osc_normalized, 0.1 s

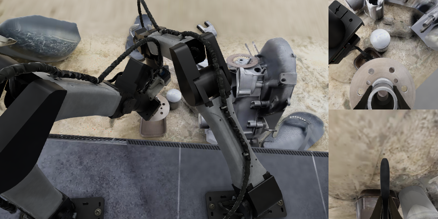R 428 -15 52, -7 -3 -100, 6 -100 3, 10. L 308 -3 155, 33 -41 -85, -74 -67 3, 30. Camera 5 -4 775, 41 -5 -91, -5 -100 3

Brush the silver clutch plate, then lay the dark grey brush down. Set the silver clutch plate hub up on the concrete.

[-0.011, -0.005, -0.012, -0.001, 0.013, -0.004, 1.00, 0.003, 0.001, -0.017, 0.005, 0.002, 0.004, 1.00]
